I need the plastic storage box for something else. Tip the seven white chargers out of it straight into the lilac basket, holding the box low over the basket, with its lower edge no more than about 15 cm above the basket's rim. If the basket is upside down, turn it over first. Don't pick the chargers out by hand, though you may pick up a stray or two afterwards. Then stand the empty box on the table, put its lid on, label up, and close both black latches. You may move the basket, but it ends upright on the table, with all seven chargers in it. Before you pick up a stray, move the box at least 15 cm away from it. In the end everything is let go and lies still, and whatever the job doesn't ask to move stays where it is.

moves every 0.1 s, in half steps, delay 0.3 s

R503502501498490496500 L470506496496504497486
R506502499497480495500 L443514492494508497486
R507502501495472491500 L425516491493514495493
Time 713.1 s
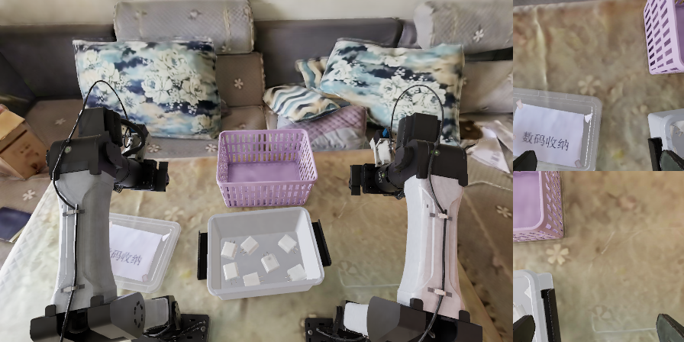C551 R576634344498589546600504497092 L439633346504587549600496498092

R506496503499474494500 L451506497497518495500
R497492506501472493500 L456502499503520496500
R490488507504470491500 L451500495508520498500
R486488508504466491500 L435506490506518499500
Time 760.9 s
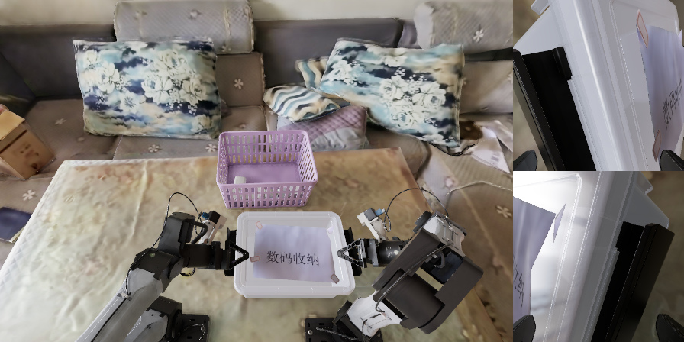C551 R566679318422560520563573527092 L493677316582553523557421477092

hold
R494502497499502503479 L498500501500502500479
R490502494499504503479 L496498502499504498479
R493500495500506500476 L495494503499504498476
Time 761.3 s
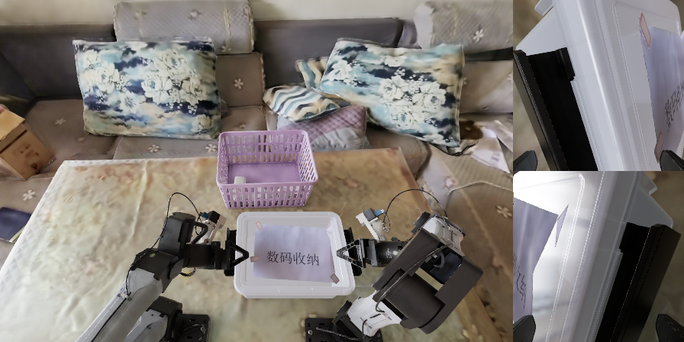C551 R566679318422559521562574527092 L493677316581553523558422477092

R498498496500506496485 L495488503502506499485
R506496499501506490479 L489488508501504502478
R511496499502504487484 L489486508504506503483
R514498501503504485484 L489488508505506504484
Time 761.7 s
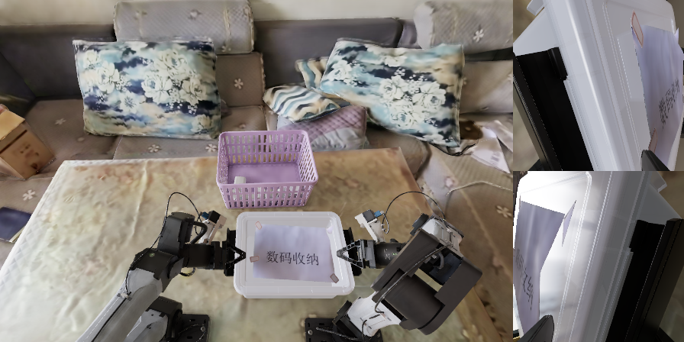C551 R564678318420556522560576524061 L493676316583552522556420477062

R516498500504502482489 L488492511505502504492
R518490499504502475504 L490484510506498511506
R517482498506504469505 L491474509508496519508
R517468498507508462520 L492462511508492527521
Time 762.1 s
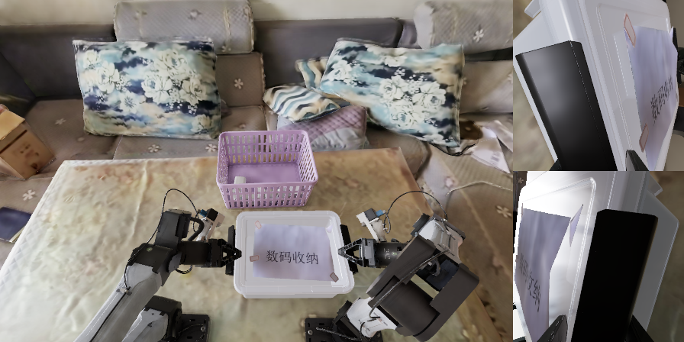C551 R564677318422557525562576521044 L492674316584551520555419478040

R515460499501512461517 L498448513509490529517
R498464501497508465523 L511452517510484535523
R482472501492504473516 L523462517509480541516
R461484499488506474517 L540478519504472545517
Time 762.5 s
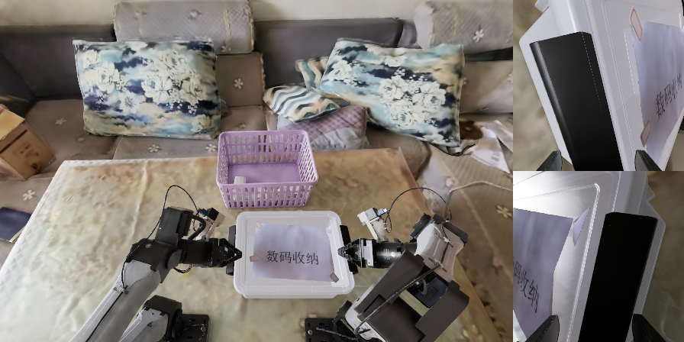C551 R565674317431566530572566521060 L491673315578560519563425479059

R445488503489510472510 L556482527506468545510
R425490500492518473508 L570488528504468537508
R410498494489526483500 L581486527505472527500
R407500484486526503500 L581480520504482511500
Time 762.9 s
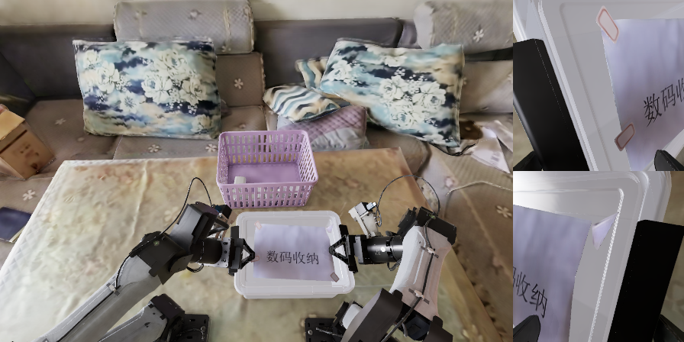C551 R561671318445578529583550523087 L497670313561576523579443478086

R409498479485520522500 L584470511503492496500
R407494480487510534500 L588466502499502485500
R432478484495498546500 L552464495496506480500
R462476484497488549500 L521460493496510477500
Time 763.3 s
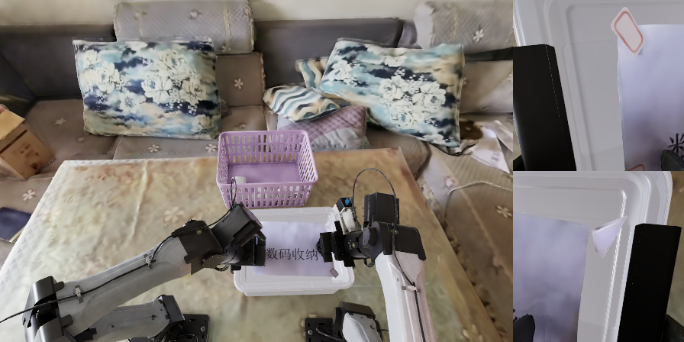C551 R558671320477591534597519513093 L500674318531589534595470492093

R468474488500482550500 L511464492496512477500
R494470494507480537500 L485462492499512478500
R523468504512482526500 L457468492500512484500
R551464511516484516500 L434474492501510490500
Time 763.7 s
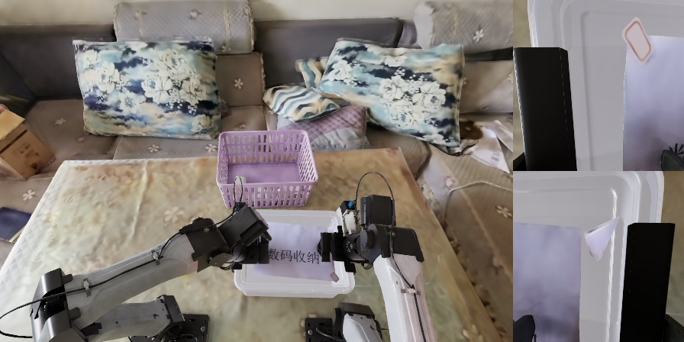C551 R559672317477592532597524503093 L501673318529589535595471494093

R547466520522482502500 L446490493501510497500
R560444515526482493500 L440470494504510498500
R575420509527488490500 L425444491506512499500
R577406512532498476500 L434398495511512494500
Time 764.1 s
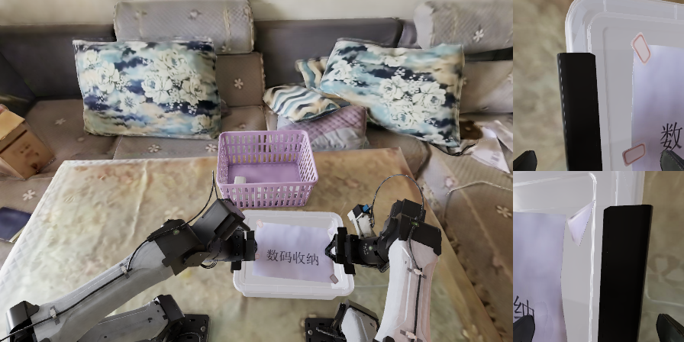C551 R563672315461588527592540502093 L494668318538586535592462493092

R560408515536502462500 L466356505519516489500
R532418505529504466500 L495384507518518490500
R519430501521506472500 L503432505512514493500
R515448499512506480500 L504470500504510498500
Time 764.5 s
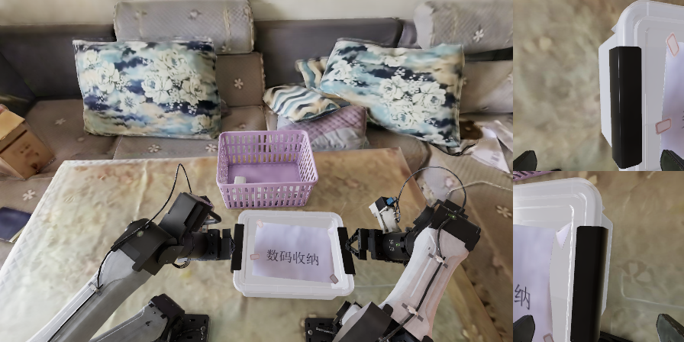C551 R574662316465586536593536506093 L480659316537586534593463494092

R515458499508508485500 L504480503502506499500
R514464497506508485500 L503478505
R512466498504508486500 L502478504
R511466496505508488500 L502478504
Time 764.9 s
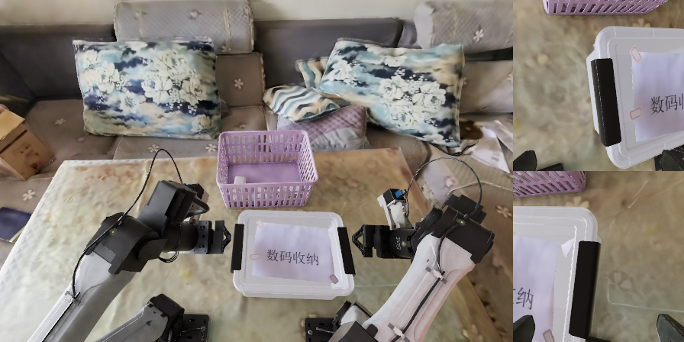C551 R576652317475585546597525508093 L480649316542583537591460487092

R513468495505508488500 L500478504
R511468496504508486500 L500478504
R511472496505508488500 L500480504
R511478496503508489500 L502482504
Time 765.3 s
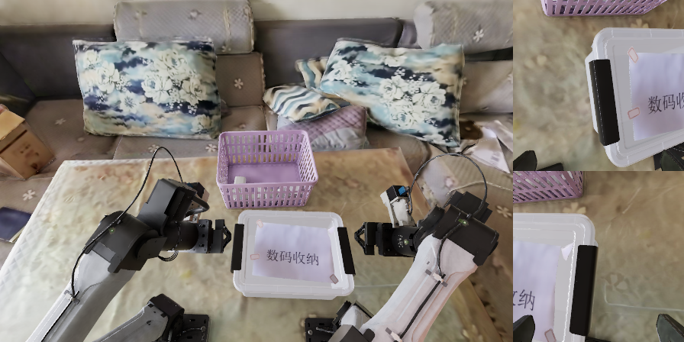C551 R576649317477585548597522507093 L480648316542583537591460486092

R509482495501506490500 L502484504
R510484497501504490500 L502484504
R510484497501504490500 L502484504
R510484497502504492500 L502484504
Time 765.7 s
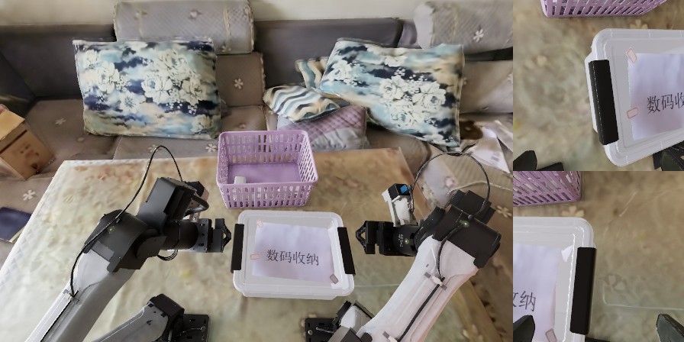C551 R577647317480585549598520505093 L480647316542583537591460486092

R510484497502504492500 L501484502
R510482497502504492500 L499484503
R508482498502502492500 L501488502
R508484498502502492500 L501490502
R508484498502502492500 L501490502
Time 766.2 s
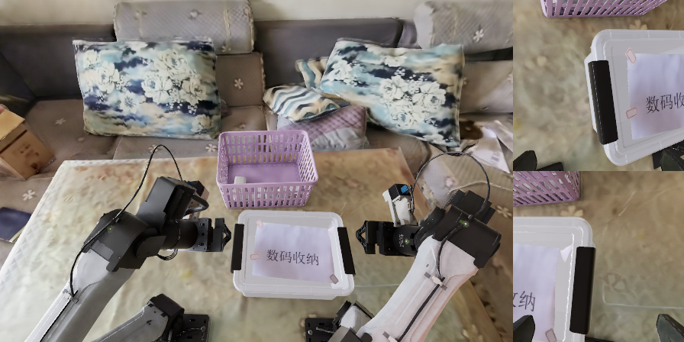C551 R577647317480585549598520505093 L480646316542582538591460486092

R508484498502504492500 L501490502
R508484498502504492500 L501492502
R510484497502504492500 L501492502
R510484497502502492500 L501494502
R510484497502502492500 L499494503
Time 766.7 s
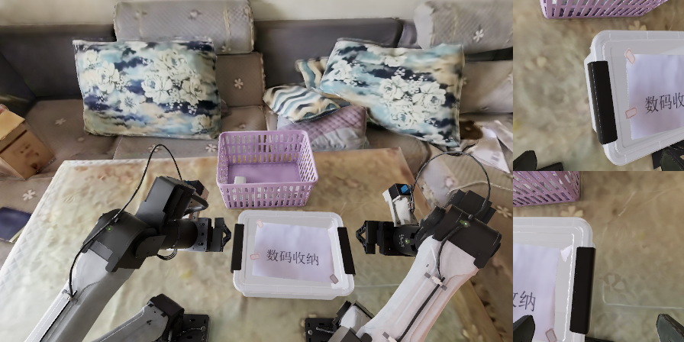C551 R577647317480585549598520505093 L480646316542582538590460486092

R508484498502502492500 L499494503
R508484498502502492500 L501494502
R508484498502502492500 L501494502
R508484498502502492500 L501494502
R508484498502502492500 L501494502
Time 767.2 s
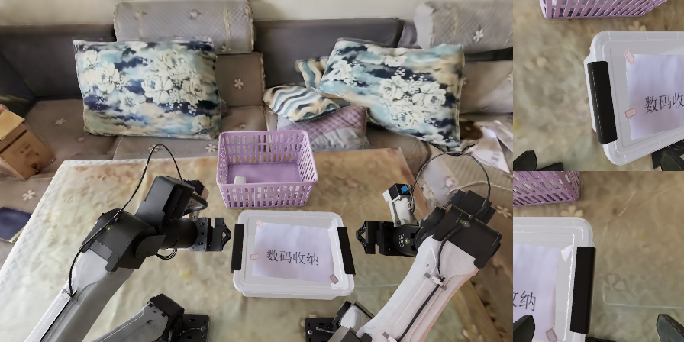C551 R577647317480585549598520505093 L480646316543582538590460486092

R510484497502504492500 L501494502
R508488498501502493500 L501494502
R505494497 L501494502
R505496497 L500496500
R504496495
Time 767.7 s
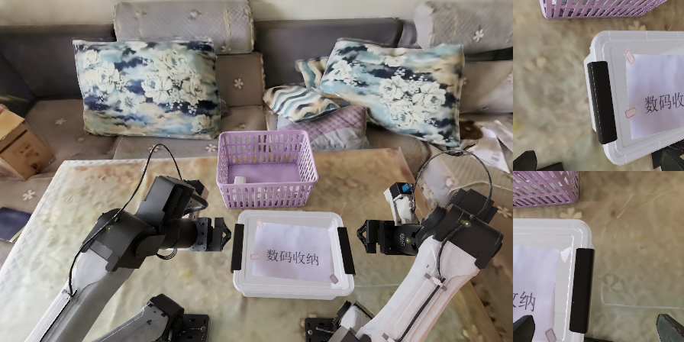C551 R577646317482585550598519505093 L480646316543582538590460486092

R504496498
R504496498
R504496498
R505496497
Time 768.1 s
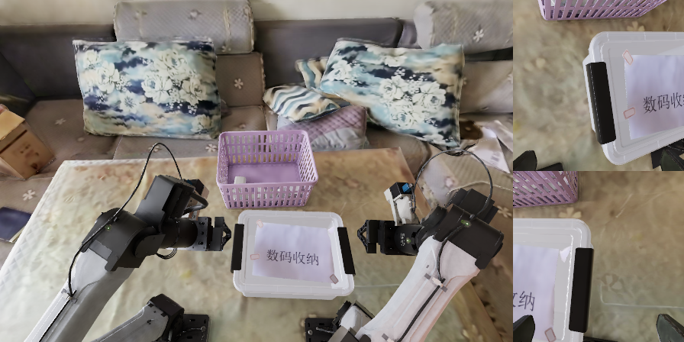C551 R577646317482585550598518504093 L480645316543582538590460485092

R505496497
R504496498
R504496498
R504496498
R504496498
R504496498
R504496498
R504496498
R504496498
R504496498
R504496498
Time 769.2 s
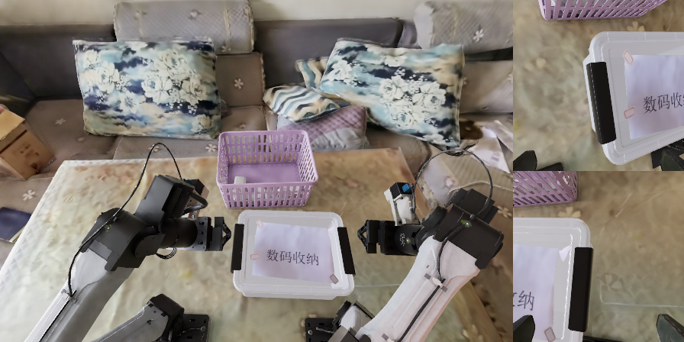C551 R577646317482585550598518504093 L480645316543582538590460485092

R504496498
R504496498
R502496499
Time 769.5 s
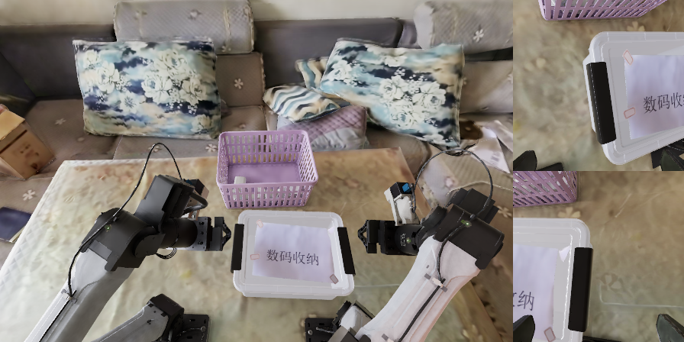C551 R577645317483585550598518504093 L480645316543582538590460485092

done
